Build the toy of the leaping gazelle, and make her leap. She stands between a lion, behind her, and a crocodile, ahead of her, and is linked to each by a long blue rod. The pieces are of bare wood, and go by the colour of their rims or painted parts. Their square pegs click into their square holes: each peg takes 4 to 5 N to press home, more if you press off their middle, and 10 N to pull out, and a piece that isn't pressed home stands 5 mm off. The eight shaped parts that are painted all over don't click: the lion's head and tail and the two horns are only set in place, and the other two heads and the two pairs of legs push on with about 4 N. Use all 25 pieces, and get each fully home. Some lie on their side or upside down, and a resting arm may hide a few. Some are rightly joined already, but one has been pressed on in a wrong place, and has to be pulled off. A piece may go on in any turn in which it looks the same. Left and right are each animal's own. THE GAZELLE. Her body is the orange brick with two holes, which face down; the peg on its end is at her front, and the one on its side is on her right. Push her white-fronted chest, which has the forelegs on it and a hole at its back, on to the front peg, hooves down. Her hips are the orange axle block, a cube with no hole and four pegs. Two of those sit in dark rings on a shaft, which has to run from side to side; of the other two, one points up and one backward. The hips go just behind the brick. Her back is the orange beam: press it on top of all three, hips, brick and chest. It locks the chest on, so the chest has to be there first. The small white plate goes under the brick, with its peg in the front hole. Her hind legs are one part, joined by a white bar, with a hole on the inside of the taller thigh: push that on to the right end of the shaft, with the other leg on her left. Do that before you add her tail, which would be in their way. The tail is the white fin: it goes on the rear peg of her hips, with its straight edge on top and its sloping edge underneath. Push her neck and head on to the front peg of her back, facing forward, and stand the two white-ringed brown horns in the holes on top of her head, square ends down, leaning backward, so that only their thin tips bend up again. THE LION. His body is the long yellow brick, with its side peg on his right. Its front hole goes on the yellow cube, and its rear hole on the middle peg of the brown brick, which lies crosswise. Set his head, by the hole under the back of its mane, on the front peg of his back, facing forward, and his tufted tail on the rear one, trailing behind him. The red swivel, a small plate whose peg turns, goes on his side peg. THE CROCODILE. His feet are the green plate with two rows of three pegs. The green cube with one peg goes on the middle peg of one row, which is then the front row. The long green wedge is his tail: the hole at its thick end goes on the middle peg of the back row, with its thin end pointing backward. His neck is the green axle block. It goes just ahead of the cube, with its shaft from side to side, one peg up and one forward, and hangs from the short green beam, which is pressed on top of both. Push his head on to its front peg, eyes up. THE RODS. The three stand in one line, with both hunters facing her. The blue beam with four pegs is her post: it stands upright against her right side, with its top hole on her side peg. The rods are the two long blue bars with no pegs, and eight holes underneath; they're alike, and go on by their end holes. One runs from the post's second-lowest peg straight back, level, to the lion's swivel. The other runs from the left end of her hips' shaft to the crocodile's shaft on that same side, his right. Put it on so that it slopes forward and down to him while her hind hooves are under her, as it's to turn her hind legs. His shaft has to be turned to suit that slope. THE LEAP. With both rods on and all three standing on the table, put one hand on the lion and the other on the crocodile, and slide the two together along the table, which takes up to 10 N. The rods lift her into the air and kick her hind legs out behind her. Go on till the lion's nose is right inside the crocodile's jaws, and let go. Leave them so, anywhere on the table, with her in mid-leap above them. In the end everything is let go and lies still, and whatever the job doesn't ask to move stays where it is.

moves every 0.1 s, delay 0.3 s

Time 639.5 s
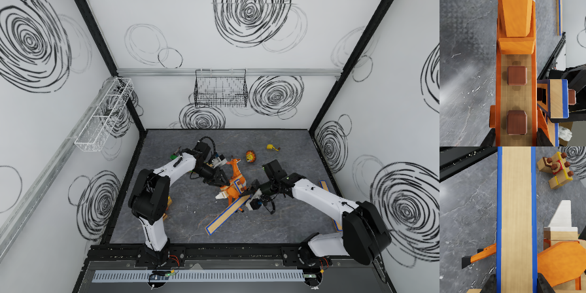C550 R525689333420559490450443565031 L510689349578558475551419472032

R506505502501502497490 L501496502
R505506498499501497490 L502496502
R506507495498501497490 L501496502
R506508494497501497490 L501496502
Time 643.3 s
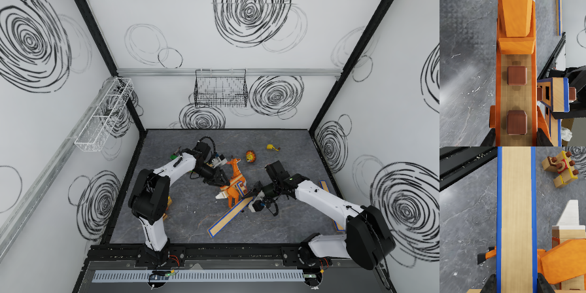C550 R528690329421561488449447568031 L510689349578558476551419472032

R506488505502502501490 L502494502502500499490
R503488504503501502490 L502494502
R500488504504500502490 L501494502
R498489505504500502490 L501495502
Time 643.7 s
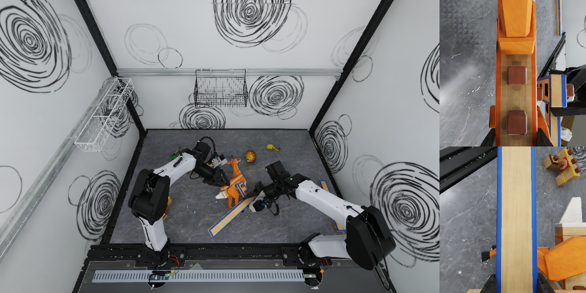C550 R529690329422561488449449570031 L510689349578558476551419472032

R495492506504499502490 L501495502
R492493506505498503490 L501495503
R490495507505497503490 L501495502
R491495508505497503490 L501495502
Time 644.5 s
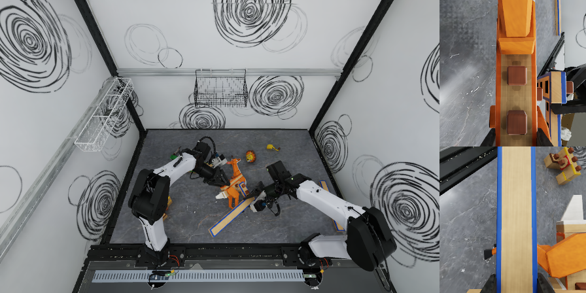C550 R530690329422562488449450570031 L510689349578557475551418472032

R494492507504499503490 L501495502
R494492507504499503490 L501495503
R494492507504499503490 L501495503
R494492507504499503490 L501495502
R494492507504499503490 L501495503
R494493506504499502490 L501495502
R496496504503499502490 L501495502
R498499501 L501495503
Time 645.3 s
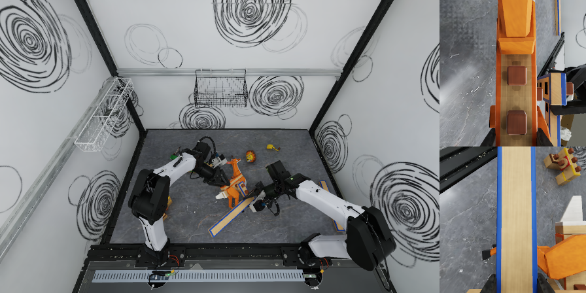C550 R529689330422562489449449569031 L510689349578557475551418472032

R499500500 L501495502
L501495502
L501495503
L501495502
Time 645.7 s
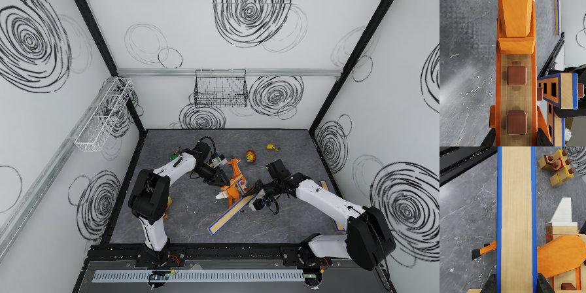C550 R528688331421561490450446568031 L510689349578557475551418472032

L501495502
L501495503
L501496502
L501495503
L501495502
L501495502
L501495502
L501495502
L501495502
R501504497498500499490 L501495502
R501507495497500499490 L501496502
R501510494496500499490 L501496502
R502510494496500499490 L500496502
R502507495497500499490 L500497501
R501504496 L500498501
R499499499499500501490 L500498501
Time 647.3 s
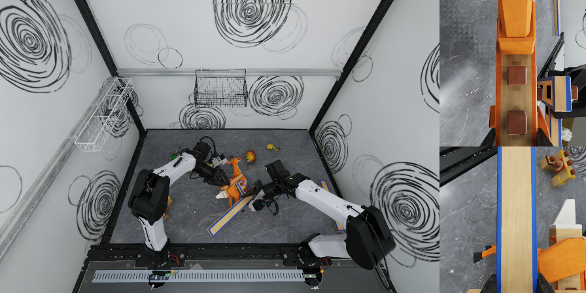C550 R528689330422561489449447567031 L510688350579557476550418471032

R497495502500500502490 L500498501
R497495502 L500498501
R497495501 L500498501
R498495501
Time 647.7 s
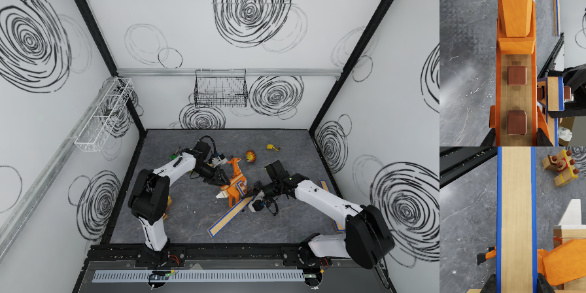C550 R528690330422561489449447567031 L510688350579557476550419471032

R498495501
R498495501
R498495501
R498495501
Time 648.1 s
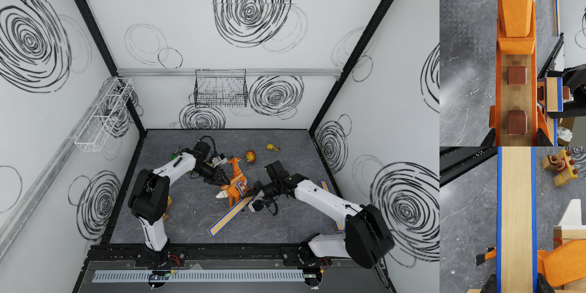C550 R528690330422561489449446567031 L510688350579557476550419471032

R498496501
R499497500
hold
hold
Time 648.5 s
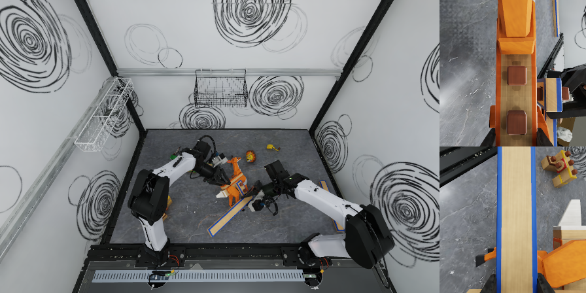C550 R528689331421561489449446567031 L510687350579557476550419471032

hold
R500499502
R501500504
R501500504
R500501502501499499490
R500502501
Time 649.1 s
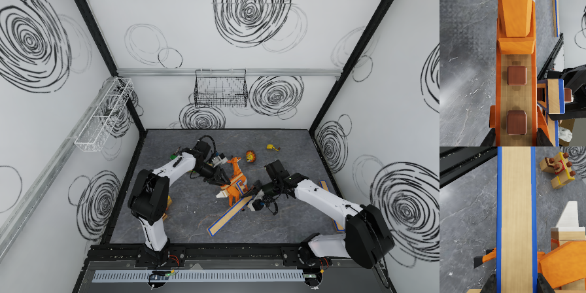C550 R527689331421560488449446567031 L510687350579557476550419471032

R500502501
R500504501
R500505502
R499505502
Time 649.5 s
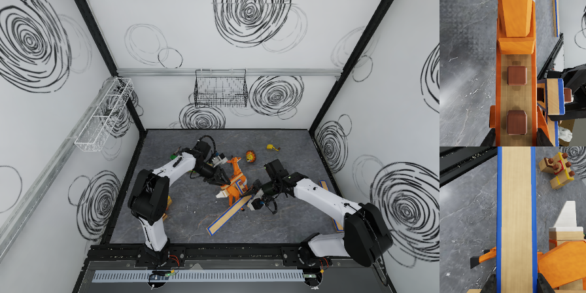C550 R527689331421560488449446567031 L510687350579557476550419471032

R499506502
R502510500499502496490
R505515499498504494490
R503511494497502496490
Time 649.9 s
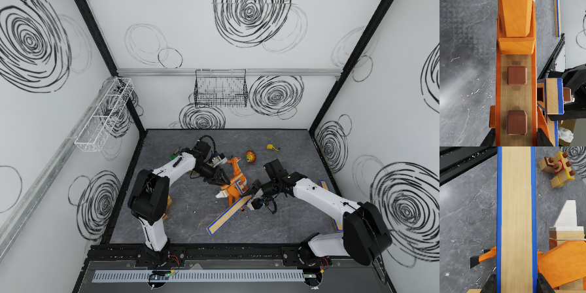C550 R526689332421560488449446567031 L510688350578558477551419470032

R501508490497499498490 L501498499
R498502496502498501490 L501498499
R495496502506497504490 L501498499
R497499506507499502490 L502498500
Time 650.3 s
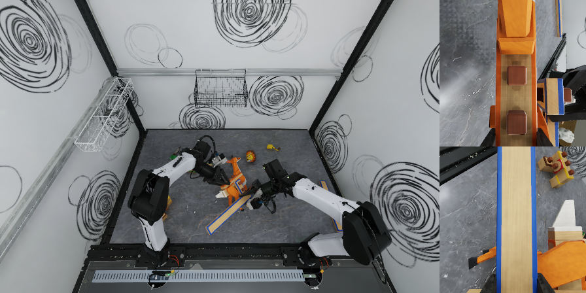C550 R526689332421560488450447568031 L510688350578558477552420471032

R500502507506501500490 L502498500
R503505507504503498490 L501499500
R504506506503503497490
R505508502501502496490
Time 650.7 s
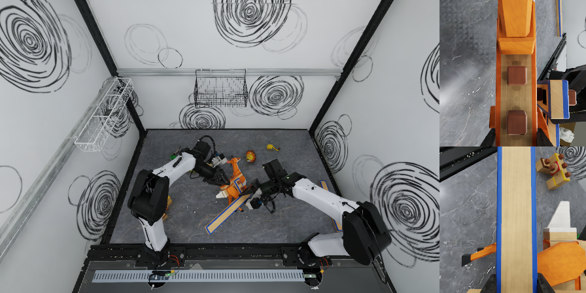C550 R525688333419558490451443566031 L510688350578558477552420471032

R506509498499502496490
R506510495498501496490
R506510494497501496490
R506510494497501496490
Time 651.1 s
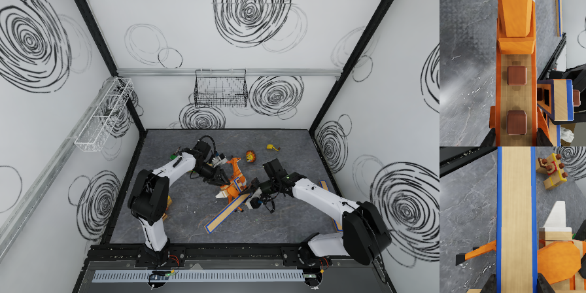C550 R525688333419558490451442565031 L510688350578558477551419471032

R506510495497501496490
R506510495497501496490
R506510494497501496490
R506510495497501496490
R506510495497501496490
R506510495497501496490
R506510495497501496490
R506510495497501496490
R506510495497501496490
R506510495498501496490
R505508496498501496490
R504506498499501497490
R503505499 L501498500
R503505500
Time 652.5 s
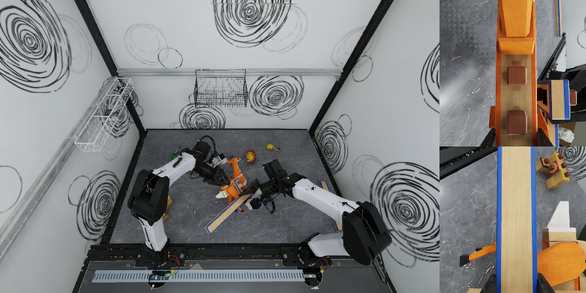C550 R525689333419558490451443566031 L510688350578558477551419470032

R503505500
R503505500
R503505500 L501498500
R503505500
R502504500
R502504500
R502504500
R501503501
R501503501
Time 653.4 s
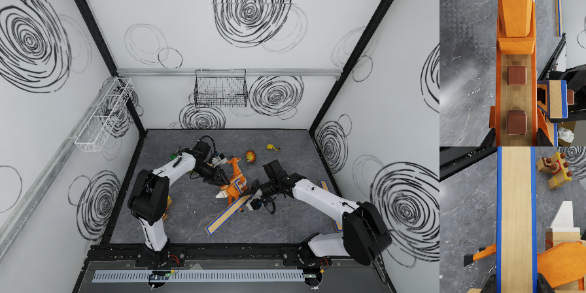C550 R525690332420559489450444566031 L510688350578558477551419471032

R501502501
R502493501501500501490 L497506501499499503490
R503485501502499503490 L494512502499498506490
R503484501503499504490 L493513502499498506490
R501484502503499504490 L493513502499498506490
R498484503504499505490 L494513502499498506490
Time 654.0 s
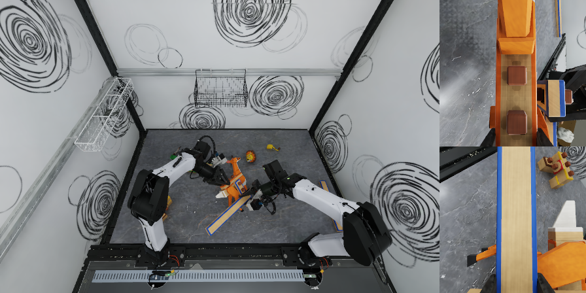C550 R526690331420560489449445566031 L510688350578558477551419471032

R497487504504499504490 L496511501499499505490
R497489504503499504490 L498508500499499504490
R500492503501500502490 L498506500499499503490
R502495503499501500490 L499504500499499502490
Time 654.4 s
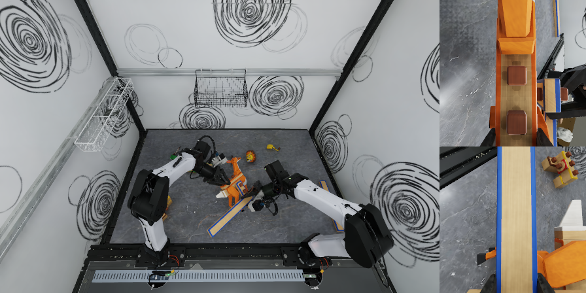C550 R528690330421560488449447568031 L510687350579557477550419471032

R504496502497501500490 L499503500
R505497503496502499490 L499502500499500501490
R503497503 L499503500
R501496504 L499503500
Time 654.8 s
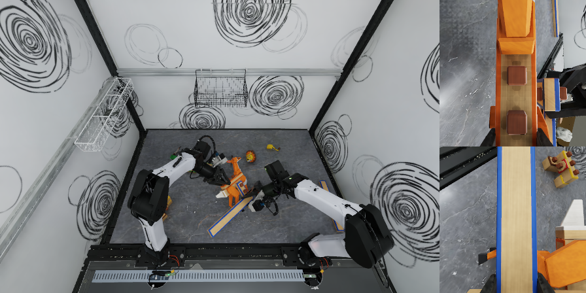C550 R528690330422561487449448568031 L510687350579556476550418471032

R500496504 L499503500
R497495504500500501490 L499503500
R494494505502499502490 L499503500
R491493505503498502490 L499503500
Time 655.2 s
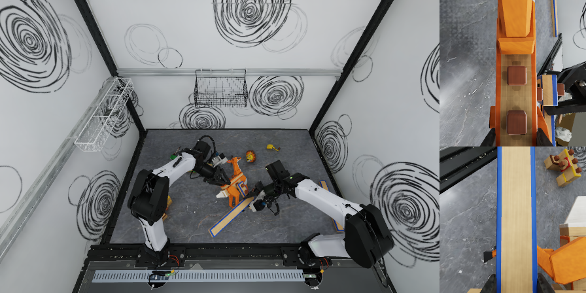C550 R529690329422561487449450569031 L511687350579556476549418471032

R492493506503498502490 L499503500
R492493506503498502490 L499503500
R493494506503499502490 L499503501
R493494506503499502490 L499503501
R493494506503499502490 L500503501
R493494506503499502490 L500503501
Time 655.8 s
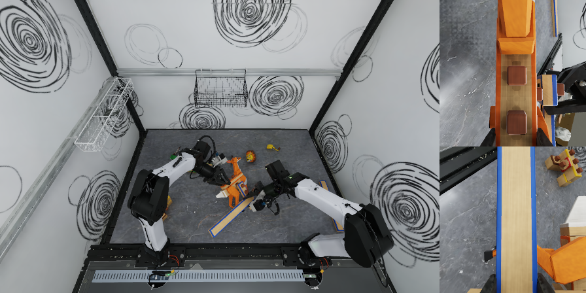C550 R529690329422561486448450570031 L510687350579556476550418471032

R493494506503499502490 L500503501
R493494506503499502490 L500503501
R494494506503499502490 L500503501
R495494505503499503490
R495493505503499503490
